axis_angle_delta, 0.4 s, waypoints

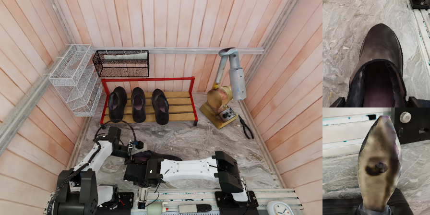R 76 156 83, 17 25 -95, 6 96 27, 33. L 180 154 118, 0 -85 -53, -100 -2 3, 67. Camera -120 78 871, 64 -2 -77, -1 -100 1

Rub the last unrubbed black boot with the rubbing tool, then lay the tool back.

right position: 3.3 7.1 -0.4; rotation: 0.29 -0.92 0.24 16.3; gripper: 0.0
left position: -0.2 0.1 -0.9; rotation: 0.81 -0.36 -0.45 2.1; gripper: 2.6
